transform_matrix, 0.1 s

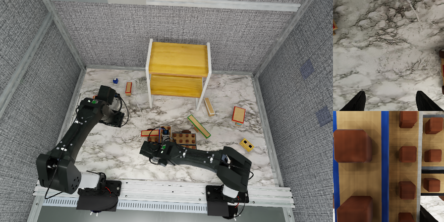R 168 1 70, 36 -1 -93, 1 -100 1, 63. L 290 251 161, 25 -5 -97, -18 -98 0, 66. Camera -91 0 981, 48 0 -88, 4 -100 2
right matrix: 0.934 0.008 0.358 0.168 0.012 -1.000 -0.007 0.001 0.358 0.011 -0.934 0.070; gripper: 0.063
left matrix: 0.951 -0.185 0.247 0.290 -0.179 -0.983 -0.045 0.251 0.251 -0.001 -0.968 0.161; gripper: 0.066

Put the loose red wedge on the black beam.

right matrix: 0.934 0.008 0.358 0.168 0.011 -1.000 -0.007 0.001 0.358 0.011 -0.934 0.061; gripper: 0.022
left matrix: 0.951 -0.184 0.248 0.290 -0.179 -0.983 -0.046 0.251 0.252 0.000 -0.968 0.161; gripper: 0.067
